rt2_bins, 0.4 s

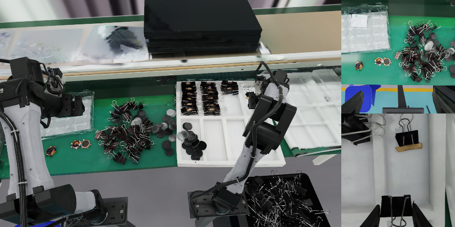R 407 -463 80, 40 -4 -92, -10 -100 0, 41. L 273 274 319, 46 -2 -89, 1 -100 3, 92. Camera -143 -45 877, 56 -3 -83, -7 -100 -2

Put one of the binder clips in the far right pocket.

0 131 121 108 129 128 128 160 128 128 128 128 128 128 0
